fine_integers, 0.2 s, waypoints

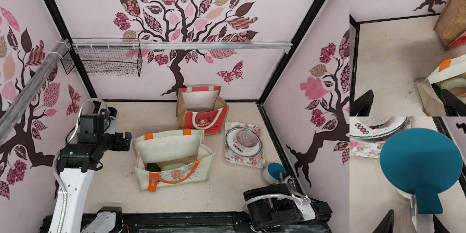R 138 -434 42, 76 -8 -64, -9 -100 2, 45. L 266 277 308, 71 -12 -70, -17 -99 0, 95. Camera -124 68 896, 64 -3 -77, -2 -100 2
13796,-43381,4150,27963,-1074,13062,4528,26625,27656,30810,28215,-2322,11947,9517

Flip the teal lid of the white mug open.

13632,-43069,5404,28066,-1198,13176,4548,26625,27655,30826,28213,-2322,11952,9640
